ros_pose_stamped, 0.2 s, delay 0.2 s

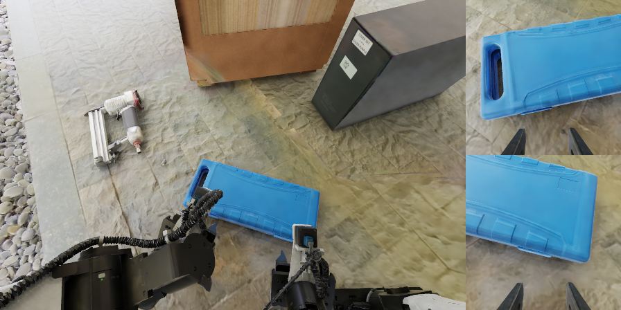R 94 -130 71, 67 -12 -73, -10 -99 8, 39. L 163 51 87, 61 -37 -70, -50 -86 2, 39. Camera 56 0 566, 49 -2 -87, -2 -100 1
right_pose: {position: {x: 0.0942, y: -0.1295, z: 0.0711}, orientation: {x: 0.929, y: -0.031, z: 0.365, w: 0.053}}
right_gripper: {position: 0.0389}
left_pose: {position: {x: 0.1635, y: 0.0506, z: 0.0870}, orientation: {x: 0.892, y: -0.237, z: 0.370, w: 0.108}}
left_gripper: {position: 0.0392}

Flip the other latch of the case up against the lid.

right_pose: {position: {x: 0.0882, y: -0.1153, z: 0.0788}, orientation: {x: 0.934, y: -0.049, z: 0.352, w: 0.021}}
right_gripper: {position: 0.0400}
left_pose: {position: {x: 0.1514, y: 0.0673, z: 0.0777}, orientation: {x: 0.904, y: -0.249, z: 0.337, w: 0.090}}
left_gripper: {position: 0.0400}
